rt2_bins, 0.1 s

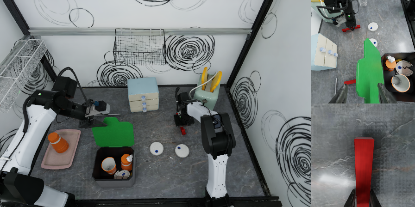R 427 -218 16, 21 4 -98, 17 -98 0, 18. L 286 144 294, 16 -71 -68, -97 0 -22, 45. Camera -132 -48 895, 63 -2 -77, -2 -100 1

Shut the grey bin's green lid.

0 128 128 136 128 126 128 255 129 124 124 128 129 128 128
